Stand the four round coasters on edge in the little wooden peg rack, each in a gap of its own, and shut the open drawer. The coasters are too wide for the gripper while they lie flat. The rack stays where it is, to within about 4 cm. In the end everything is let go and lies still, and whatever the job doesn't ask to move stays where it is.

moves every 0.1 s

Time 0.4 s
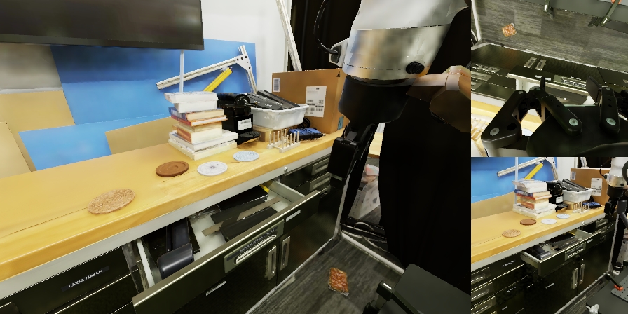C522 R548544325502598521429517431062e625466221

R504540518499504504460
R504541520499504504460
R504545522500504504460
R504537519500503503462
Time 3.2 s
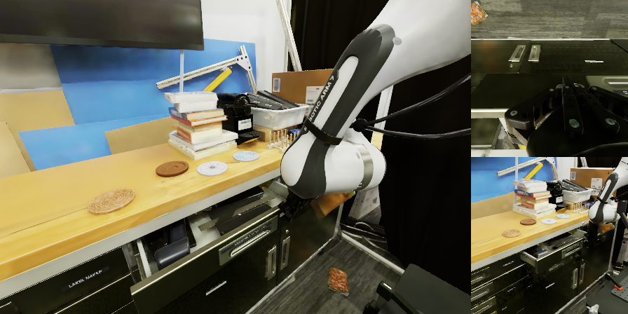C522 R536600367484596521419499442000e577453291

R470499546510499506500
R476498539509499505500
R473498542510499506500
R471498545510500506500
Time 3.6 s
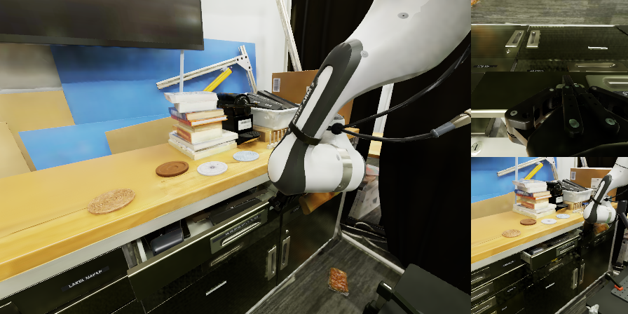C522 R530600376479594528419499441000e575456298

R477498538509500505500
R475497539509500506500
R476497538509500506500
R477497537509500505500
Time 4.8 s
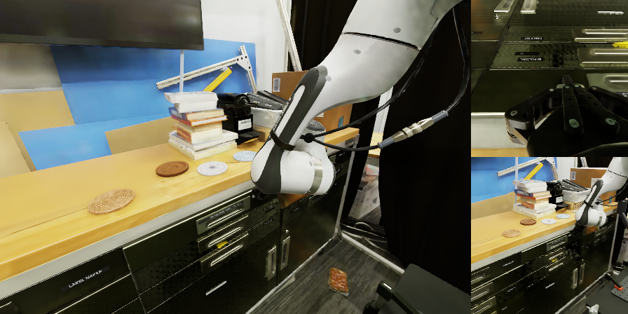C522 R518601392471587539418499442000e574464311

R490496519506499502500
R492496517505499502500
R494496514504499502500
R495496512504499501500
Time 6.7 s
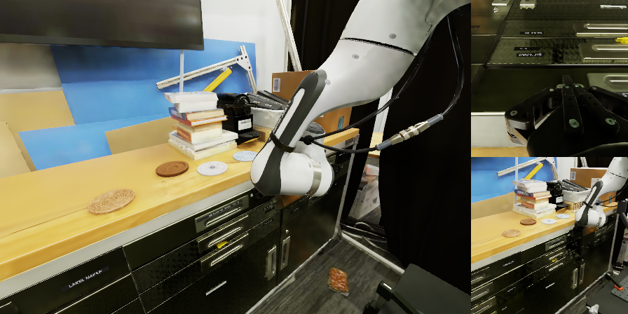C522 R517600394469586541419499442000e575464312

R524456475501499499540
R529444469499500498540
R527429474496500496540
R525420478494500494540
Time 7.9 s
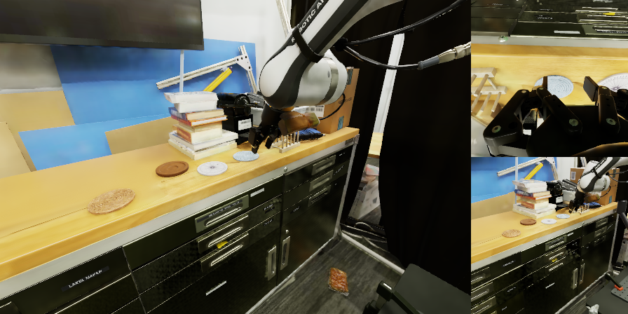C522 R519555401476591535420501440060e584450285

R483509535495502498500
R480510538494502498500
R478511542494502498500
R476511544495501498500
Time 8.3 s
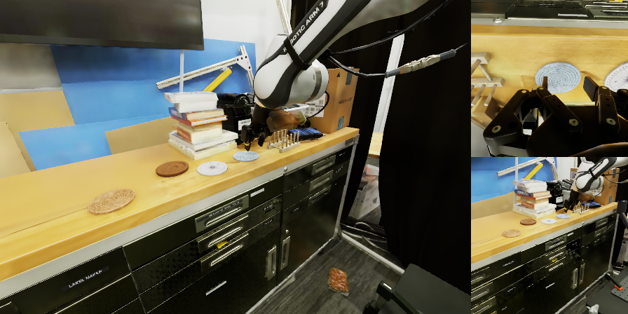C522 R513557411477592532420501440060e584454298

R476511542495501498500
R481510532496501498500
R484508528496502498500
R487506523497502498500
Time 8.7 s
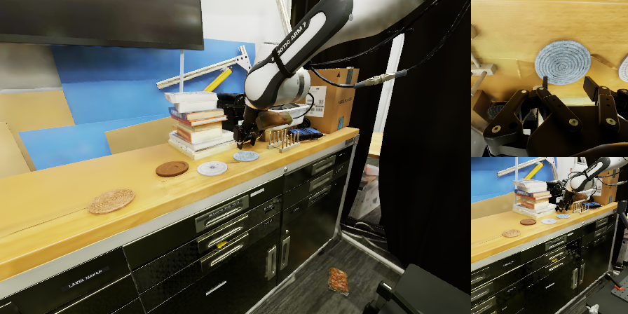C522 R507559421477593530420499440060e583461309

R489505520497502497500
R491504517498502497500
R493504514498502497500
R495503512498502497500
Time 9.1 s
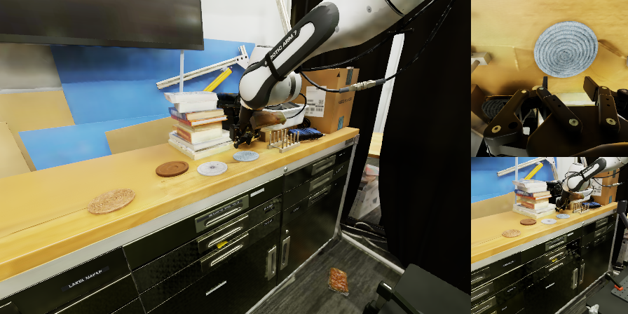C522 R503560427477593529420499440060e581465315

R497503510498502497500
R498502508498502497500
R498502507498501497500
R498502507498501497500
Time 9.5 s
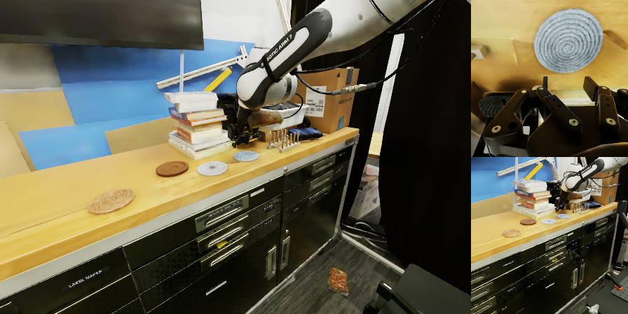C522 R502561430477593528420498440060e580468317

R499502504499501497500
R501502502499501497500
R503502500499501497500
R504501498499502497500
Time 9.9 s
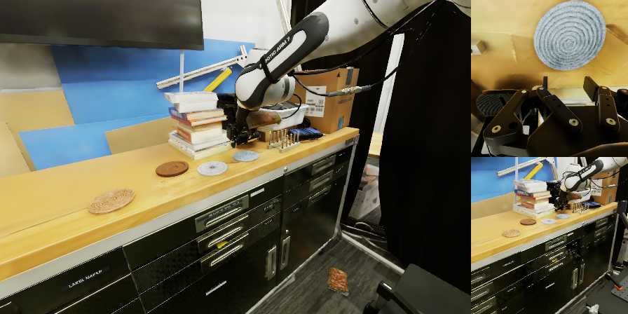C522 R501561431477593528420498440060e580469319

R504501498499502496500
R504500497499501496500
R503500497499501497500
R504500497499502497500
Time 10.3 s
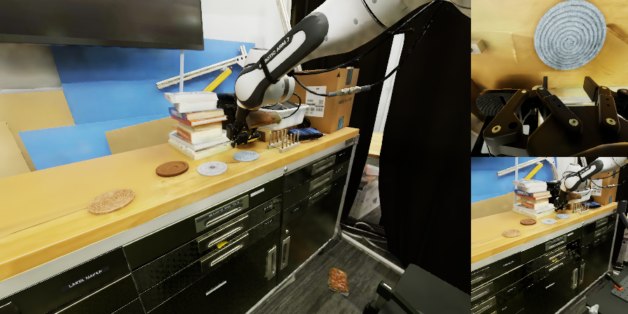C522 R501561431477593528420498440060e580469319

R504501497499502497500
R504501497499502497500
R504501497499502497500
R504501497499502497500
R504501497499502497500
R503500497499501497500
R503499497
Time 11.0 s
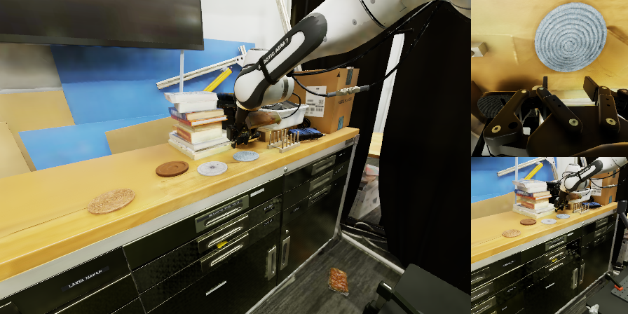C522 R501562431479594528419499441060e579469319

R502498498
R503498499
R503498499
R502499498
R502499498
R502499498
R502499498
R502499498
R502499498
R498503502
R494507505
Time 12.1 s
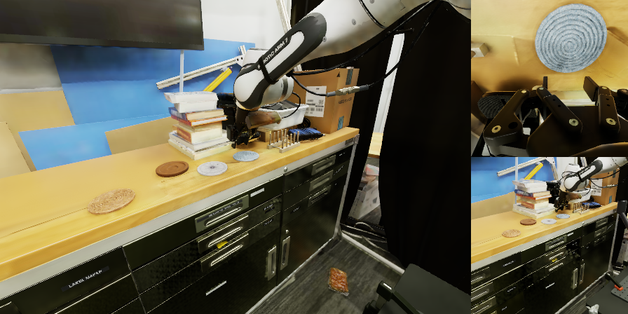C522 R501562431480594528419500441060e578469319

R491511508
R488515510
R489517510
R491518509
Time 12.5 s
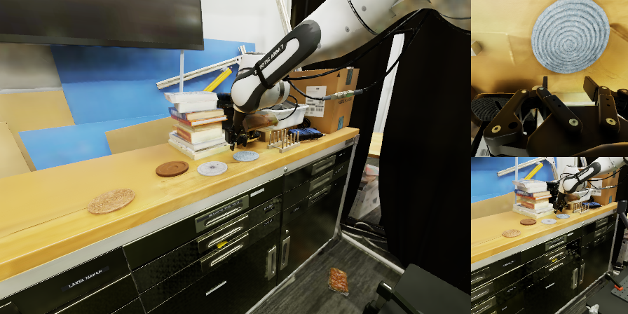C522 R499565432481594528419501441060e577471320

R494517508
R495516507
R502511497
R508507488
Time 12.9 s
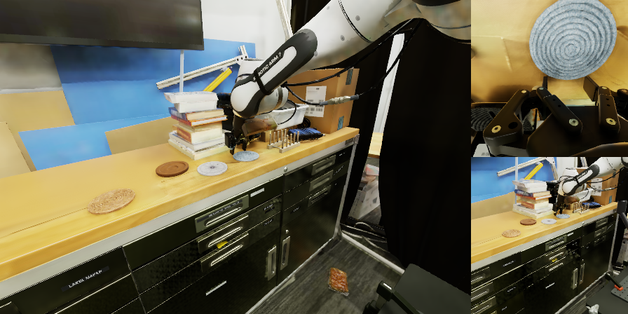C522 R499569432482595526419501441060e576473322

R514504480
R520502472
R525501464
R528501459
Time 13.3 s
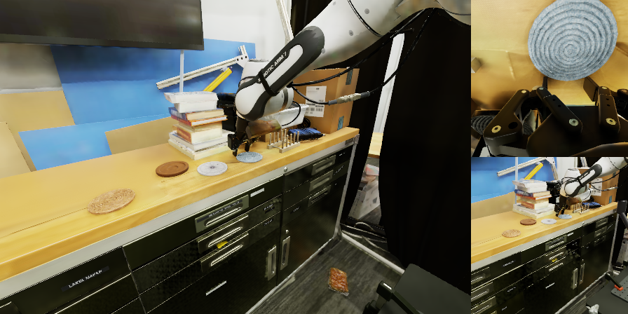C522 R503569428482594528419502441060e578469319

R528501456
R527501455
R522501460499500503500
R518501466499499503500
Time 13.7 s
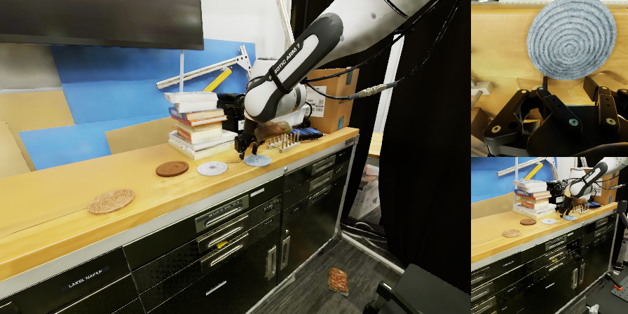C522 R510569420483595528418502443060e581463312

R513501473500498503500
R509500479500498503500
R505500484500498503500
R503500487500498503500
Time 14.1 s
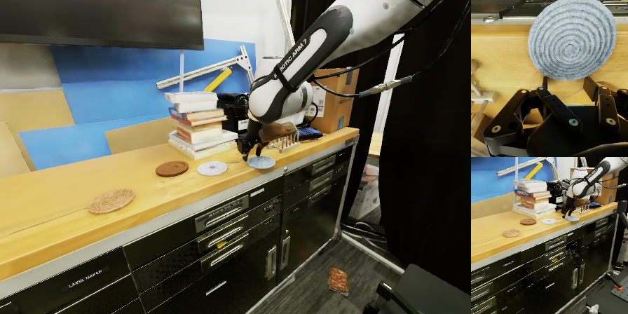C522 R512569416483595527418502443060e582461309

R500487491501497503500
R499474494501497503500
R503468488507498497500
R507467481512500491500
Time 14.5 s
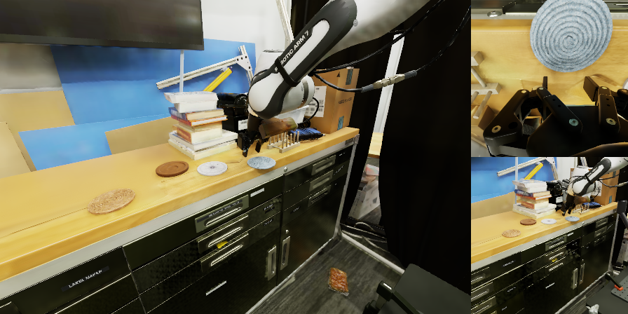C522 R512564416484594531418505443060e582459305

R511472469516501485500
R513477460518503482500
R514481454519503481527
R516484451519502481527
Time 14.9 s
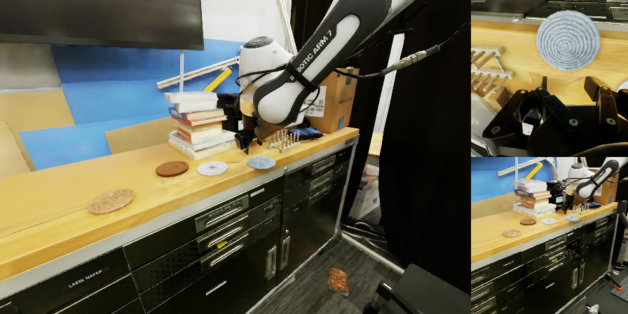C522 R514557409502588548421530448067e580454295

R517488451519501480525
R517492451518500480516
R516498453517498480507
R513502455517497479500
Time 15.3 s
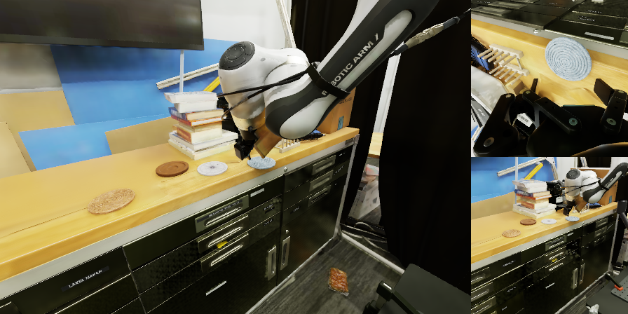C522 R517555397519574565430556457087e579450285

R511507459517495479500
R509511462516494479500
R508515468516492479500
R507518473515491479500
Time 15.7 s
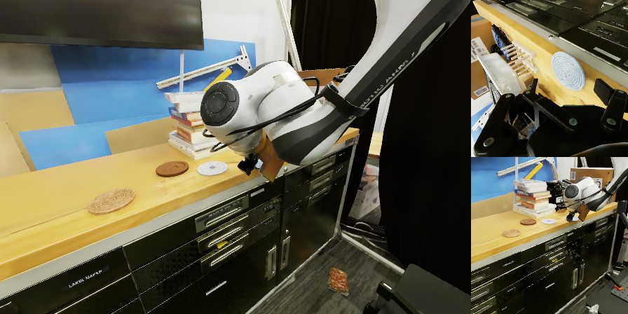C522 R520556388530554578447578466087e577450282

R505523480515489480500
R503528486514488480500
R501530492513488481500
R500530496512488482500
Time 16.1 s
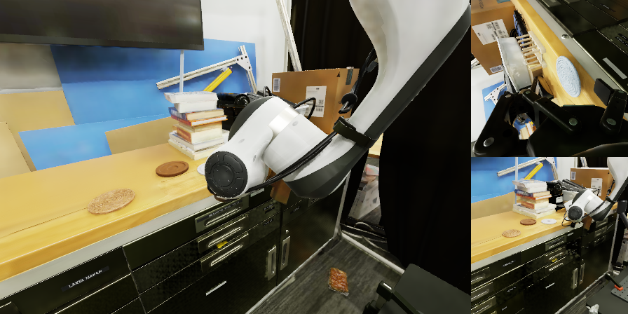C522 R522560386529533590467592477087e573452286

R499528501511488483500
R499526505511488484500
R500524509511488484500
R501522513511488484500
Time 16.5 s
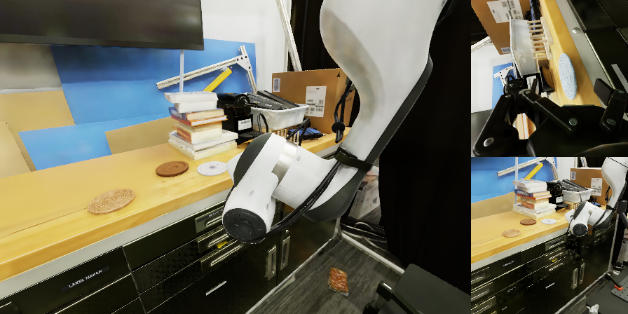C522 R522564390522514596484598489087e568456294

R501520508507491489500
R501517507505493491500
R501513506504493492500
R500510506504494492500
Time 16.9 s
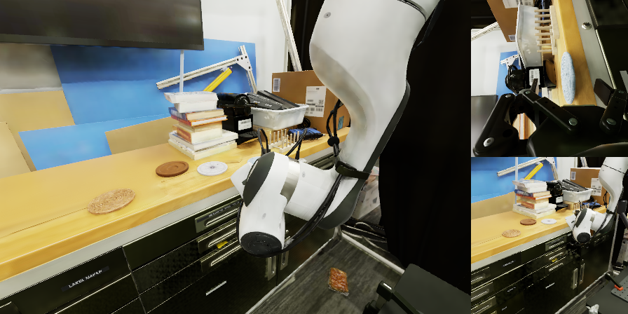C522 R522566395515504599493600497087e566460300

R501511506504494492500
R502512503502496493500
R502513502500497495468
R502513502499499496468
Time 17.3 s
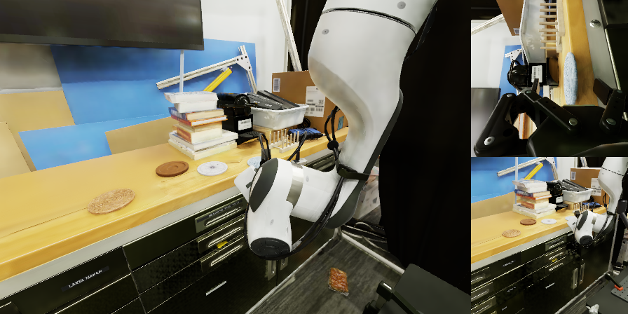C522 R523566397511499599498600501080e565462302

R501511503498499497470
R501511503498500498480
R500512501498500498490
R500513499497500498500
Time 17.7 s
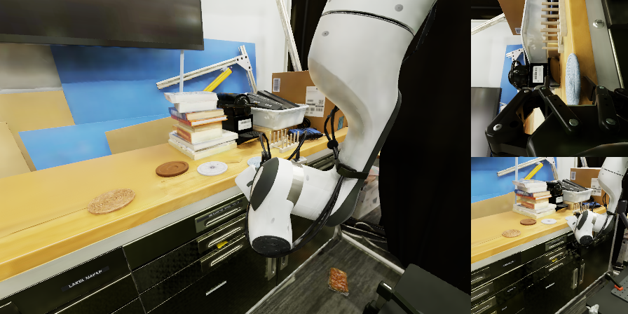C522 R523565399511498599498600502055e565462303

R500514498497500498500
R500514497497500498500
R500514497497500498500
R500513497497500498500
R500513497497500498500
R500513497497500498500
R500513497497500498500
R500513497497500498500
R500512497497500498500
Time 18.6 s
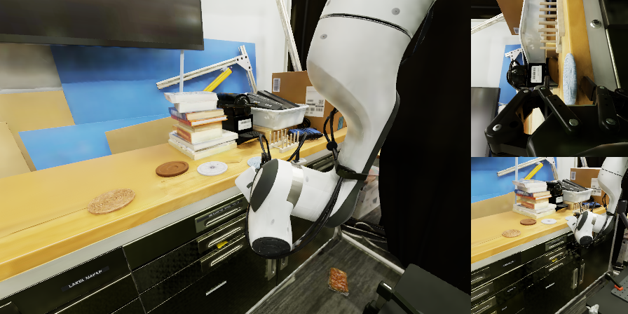C522 R523567399511499599498600501056e565462303

R500509498498500498500
R500505499
hold
hold
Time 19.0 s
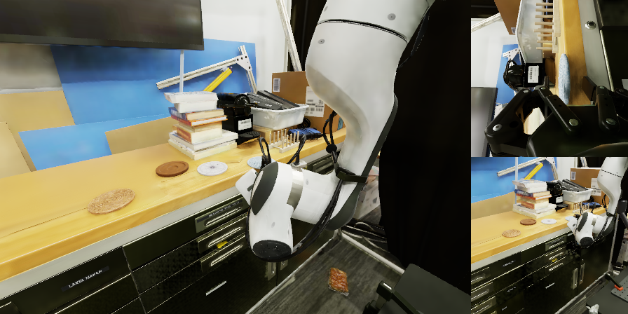C522 R523569398511500599499600500056e564463304

hold
hold
R499500500499500499460
R499500500499500499460
R499500500499500499460
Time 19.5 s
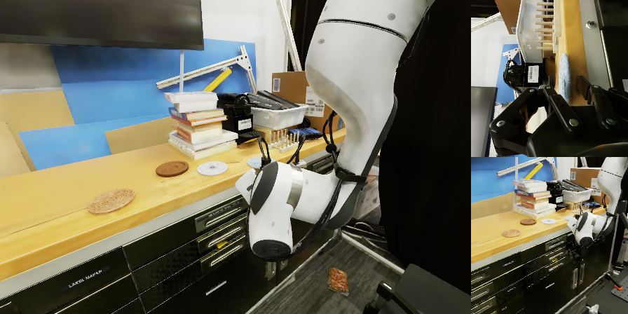C522 R523568398511500599500600500039e564463304

R499500500499500500460
R500500500499500500466
R500501499499500500476
R500501499499500500485
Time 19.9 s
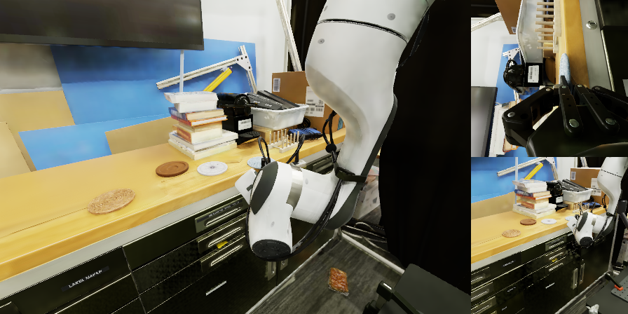C522 R523568398511500599500600500007e564463304

R500501499499500500493
R500501499499500500493
R500501499499500500493
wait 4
R499486503494503503493
R498471506490506506493
R498460512484510510493
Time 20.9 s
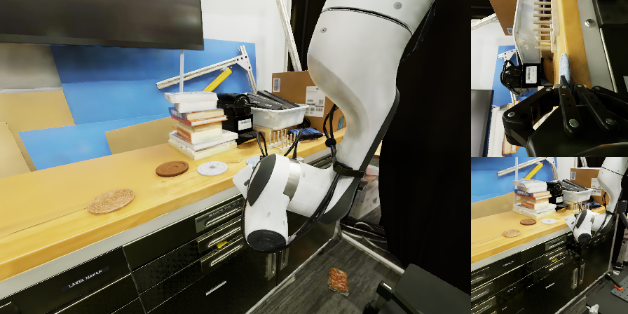C522 R522567399514506599497600494007e566461302

R499451516482512513493
R500447521482513515493
R502450523481514516493
R505456525481514517493
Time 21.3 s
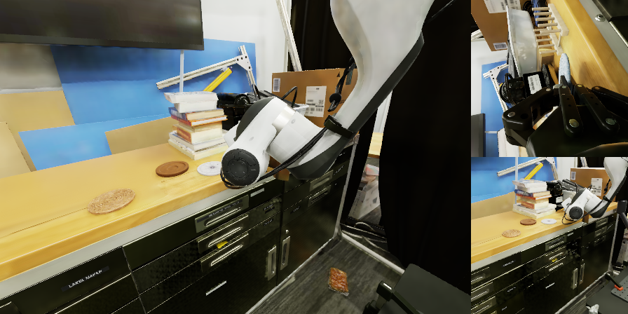C522 R520553406523528593482595476007e574454292

R506461527481513517493
R509465530480513517493
R512468532480512517493
R516470533480512518493
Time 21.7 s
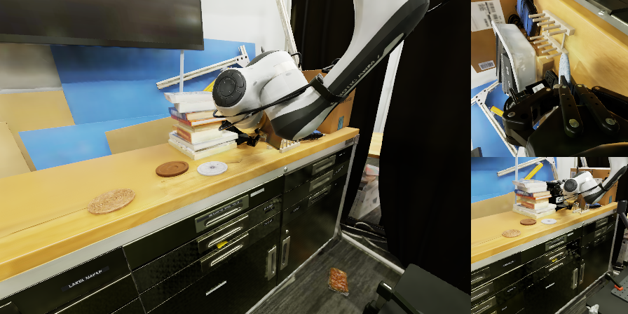C522 R522542414527551582463584460007e578452290

R519471534480511518493
R523473533480510519493
R526474533480509519493
R529477532480507519493
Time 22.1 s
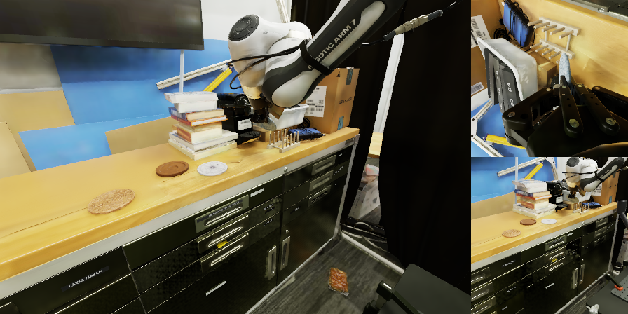C522 R528533424524571566444566449007e581452291

R531480531480506518493
R522489522485504513493
R522494523485503514493
R523498522482504515493
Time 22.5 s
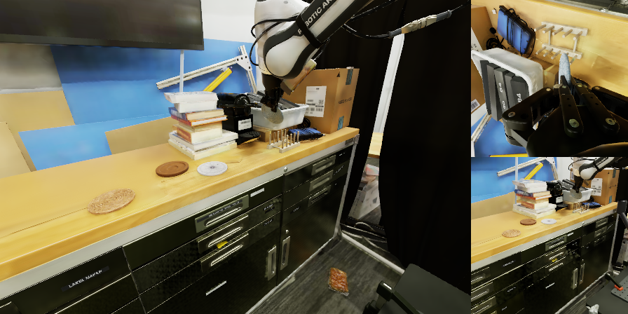C522 R536526431514583553433548443007e584452293

R519502518485503512493
R525500521483503512493
R527501521480503513493
R530502522477502515493
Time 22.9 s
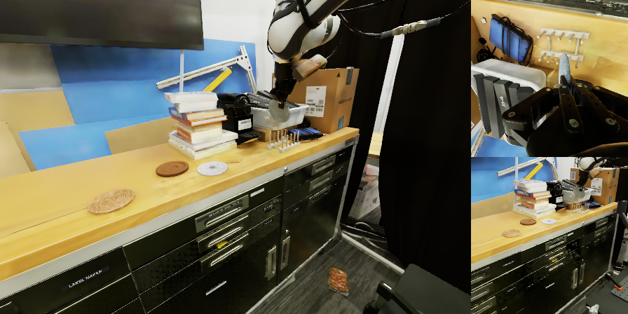C522 R545524436504592540427530438007e586455300

R531502526476501517493
R529505527475500518493
R525508527475500518493
R519514527480500514493
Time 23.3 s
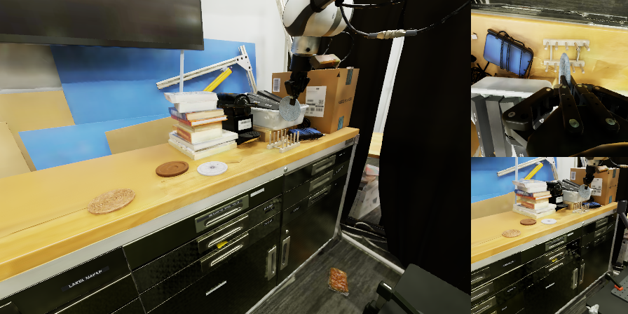C522 R557523443491598519424505436007e589462312

R512517525486499510493
R506519521490499507493
R502517515492499506493
R501512510494500505493
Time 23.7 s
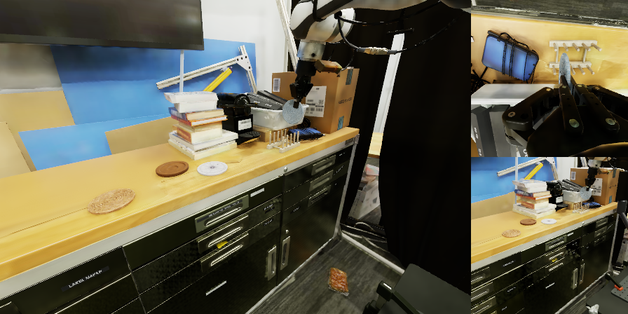C522 R562528449486598511424496435007e591471323

R499507505495500504493
R496508503497500504493
R494510501497500503493
R493513500498500503493
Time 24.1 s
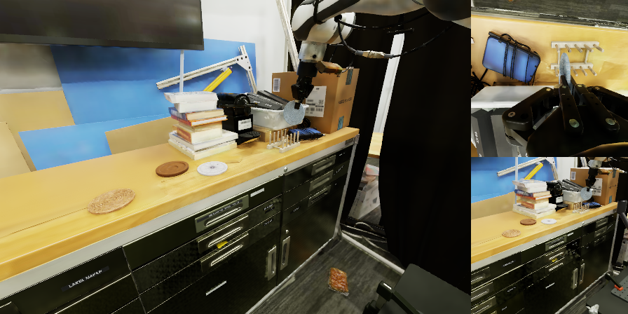C522 R563529450485598509424494435007e592474325

R493515500498500503493
R493516500498500503493
R493514500498501503493
R493512500498501503493
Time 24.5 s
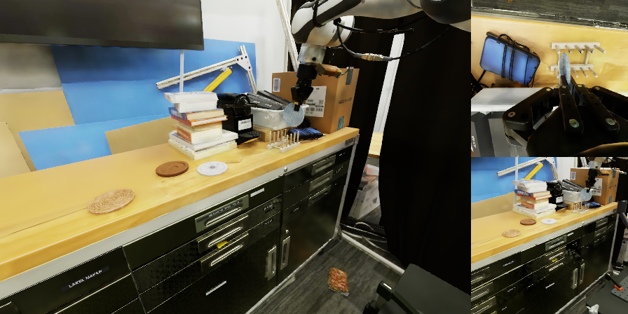C522 R563531450484598508425494435007e592475326

R493510499499501503493
R493508499499501503493
R493507499
R493507499
R494507499
R494507499
R494507499
R494507499
R494507499
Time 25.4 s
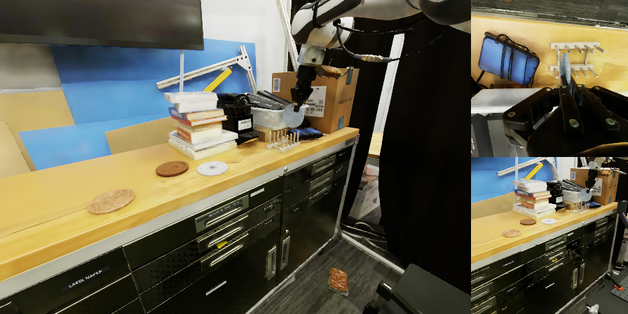C522 R563532450484598508424493435007e592475326

R494506499
R495505500
R497503500
R498501500
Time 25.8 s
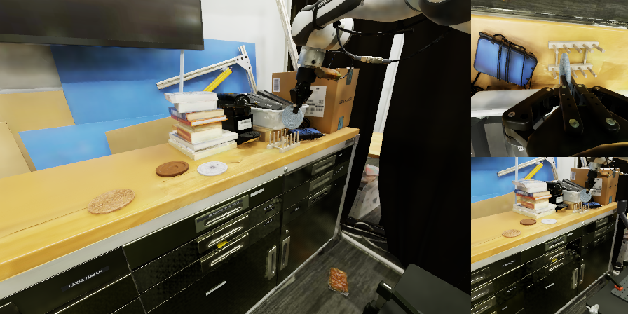C522 R562533450482598507424491435007e592475326

hold
hold
hold
hold
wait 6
